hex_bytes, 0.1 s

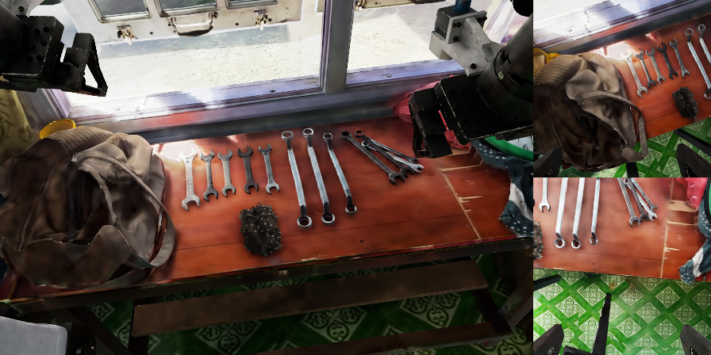R 202 299 313, -2 93 37, 98 -6 19, 95. L -263 252 388, 10 88 46, 98 -1 -19, 95. Camera 558, -4 75 66, 100 6 0

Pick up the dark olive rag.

83276E84B82B7E1743000800800800800800800000
